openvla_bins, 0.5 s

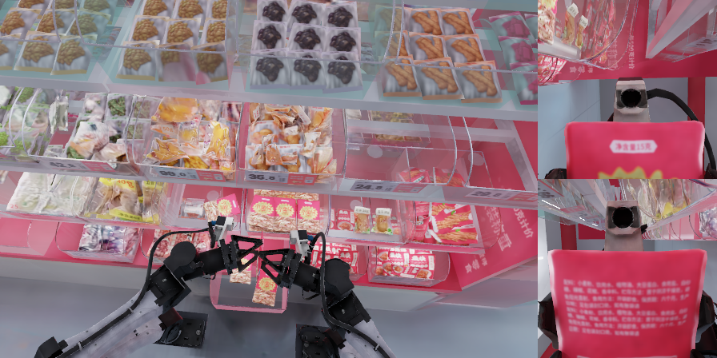R -15 207 724, -93 -31 19, -2 57 82, 68. L -30 183 741, 96 -23 18, 3 -55 -83, 79. Camera 1065, 2 -57 -82

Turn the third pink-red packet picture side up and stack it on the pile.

128 128 128 128 128 128 181 128 128 128 128 128 128 189
